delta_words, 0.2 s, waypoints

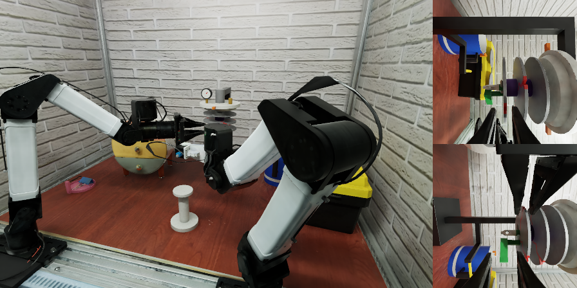R 0 233 687, 0 0 100, -1 -100 0, 30. L -49 201 750, 98 1 21, 1 -100 1, 19. Camera 462, 0 32 95, 100 0 0

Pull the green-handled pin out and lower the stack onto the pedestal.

R tipaway 0 open 1 L right 7 down 1 away 2 tipaway 0 open 1
